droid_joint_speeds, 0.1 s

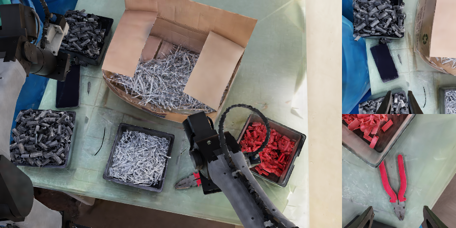R joints 34 94 63 -59 9 99, 247 -95 83, 9 -12 -99, -90 -43 -3, 70. L joints 19 97 89 -57 9 19, 394 338 203, 45 -2 -89, -3 -100 0, 24. Camera 51 -32 896, 37 9 -92, 24 -97 0

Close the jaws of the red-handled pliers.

[0.01, -0.13, 0.11, -0.21, 0.01, 0.01, 0.23, 0.00, 0.00, 0.00, 0.00, 0.00, 0.00, 0.74]
